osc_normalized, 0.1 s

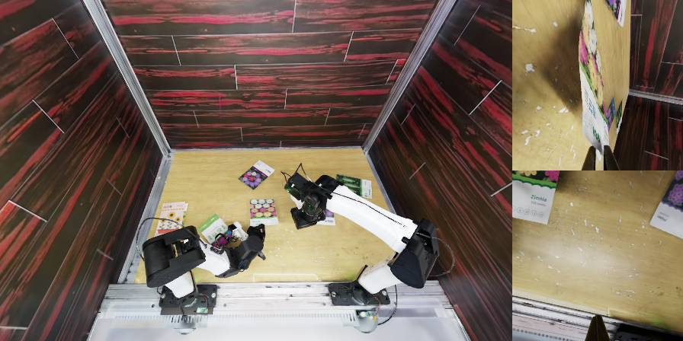R 201 -111 168, 4 5 -100, 27 -96 -4, 0. L 233 36 73, 83 -39 -39, 35 -17 92, 8. Camera -126 50 892, 63 1 -78, -1 -100 -2

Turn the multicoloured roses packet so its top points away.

[0.000, 0.000, 0.000, 0.000, 0.000, 0.000, 1.00, 0.004, -0.016, -0.030, 0.019, 0.033, -0.005, 0.66]
